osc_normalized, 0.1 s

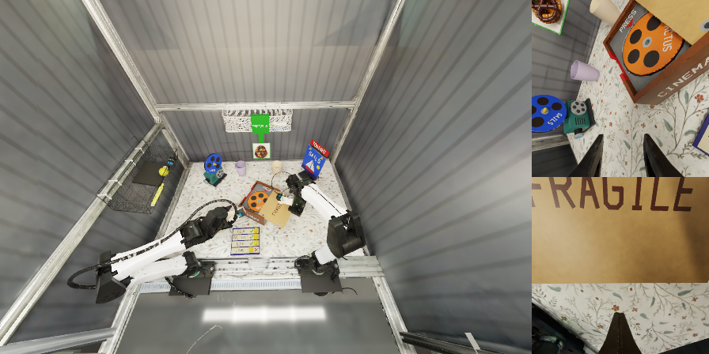R 246 -218 124, 1 0 -100, 87 -50 1, 0. L 229 117 192, 78 -27 -57, -63 -34 -70, 36. Camera -135 -67 901, 63 1 -78, -2 -100 -2

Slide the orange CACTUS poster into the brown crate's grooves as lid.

[0.000, -0.002, -0.001, 0.000, 0.000, 0.000, 1.00, 0.040, 0.085, 0.028, -0.014, 0.033, 0.059, 0.23]
